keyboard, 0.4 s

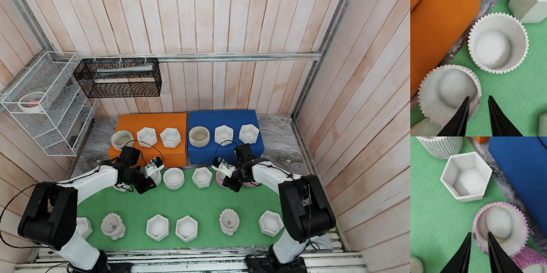R 79 837 444, -44 87 23, 49 2 87, 29. L -242 842 441, 36 90 26, 63 -2 -78, 29. Camera 885, -1 77 64, 100 1 0

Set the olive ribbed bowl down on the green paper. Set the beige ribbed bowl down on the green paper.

R> a28 r55 w32 i1 e4 j1 L> a34 r58 w30 q4
